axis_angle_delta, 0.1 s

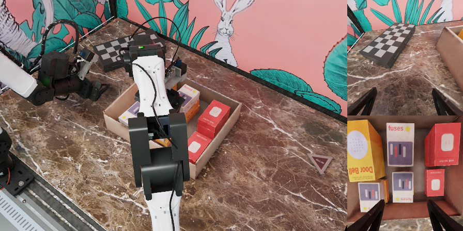R 369 7 127, 33 -2 -94, -1 -100 1, 76. L 385 310 60, 88 1 -48, -4 -99 -10, 95. Camera -98 -377 813, 52 39 -76, 60 -80 0

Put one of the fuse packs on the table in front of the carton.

right position: 0.8 0.7 -4.0; rotation: -0.12 -0.99 0.00 0.5; gripper: 7.5
